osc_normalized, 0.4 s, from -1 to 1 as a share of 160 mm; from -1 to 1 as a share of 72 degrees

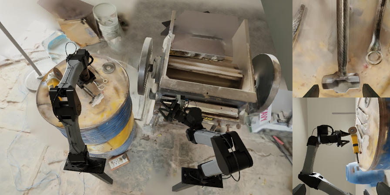R 299 -64 190, 45 89 -2, 0 -2 -100, 92. L 427 391 127, 10 16 -98, 80 -60 -2, 59. Camera -148 -12 988, 52 3 -85, 10 -99 2

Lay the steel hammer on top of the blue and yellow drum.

[0.000, 0.000, 0.000, 0.000, 0.000, 0.000, -1.00, 0.002, 0.005, 0.002, 0.000, 0.000, 0.000, -0.29]
